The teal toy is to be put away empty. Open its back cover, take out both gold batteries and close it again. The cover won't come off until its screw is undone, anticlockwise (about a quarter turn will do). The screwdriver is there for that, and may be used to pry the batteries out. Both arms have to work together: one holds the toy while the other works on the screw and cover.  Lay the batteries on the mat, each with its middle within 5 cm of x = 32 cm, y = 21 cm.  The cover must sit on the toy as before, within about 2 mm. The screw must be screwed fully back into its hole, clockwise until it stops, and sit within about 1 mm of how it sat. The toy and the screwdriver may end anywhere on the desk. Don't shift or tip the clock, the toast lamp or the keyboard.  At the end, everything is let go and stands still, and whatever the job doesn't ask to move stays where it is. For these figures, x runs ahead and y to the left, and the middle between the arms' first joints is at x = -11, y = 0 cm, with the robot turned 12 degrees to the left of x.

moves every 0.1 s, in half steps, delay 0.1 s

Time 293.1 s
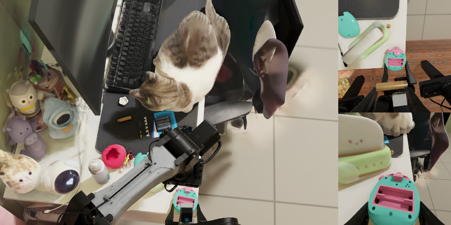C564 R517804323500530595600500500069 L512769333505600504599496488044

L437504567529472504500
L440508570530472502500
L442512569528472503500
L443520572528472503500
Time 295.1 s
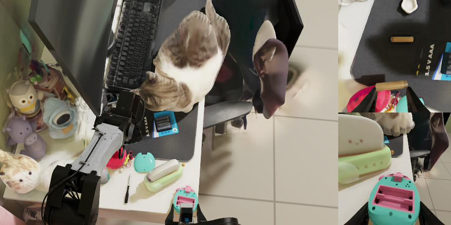C564 R517804323500530595600500500069 L471793373492595531596499526044

L514544552505512491500
L511538548506510492500
L510528546508508493500
L510522541508508493500
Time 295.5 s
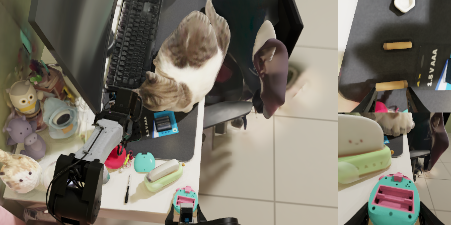C564 R517804323500530595600500500069 L471799377497596529598496522044

L508520538507506495500
L505520534506504496500
L503522533507502499500
L502522530507502499500
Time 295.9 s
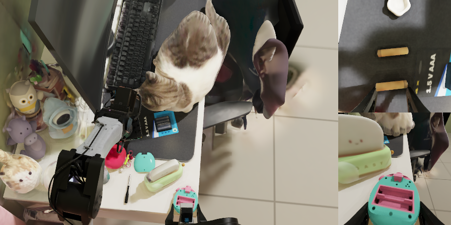C564 R517804323500530595600500500069 L472802380500596529598494519044

L502520528507500499500
L502518526507500499500
L501514525509500500500
L501510525509500500500
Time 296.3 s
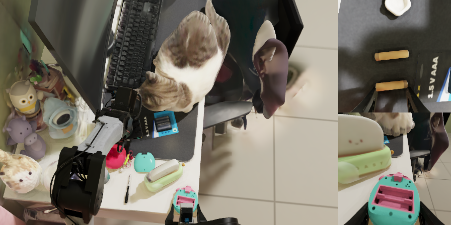C564 R517804323500530595600500500069 L472804381501596529598494519044

L500510522509500500500
L501510521507500499500
L499510520507500499500
L500510518507500499500
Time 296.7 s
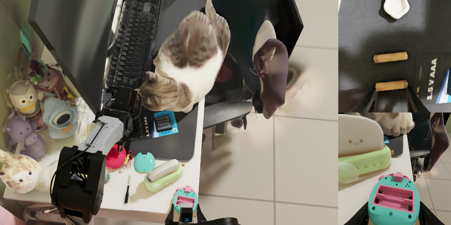C564 R517804323500530595600500500069 L472804381501595530598493519044

L499510515
L500508509
L500506504
L499506497
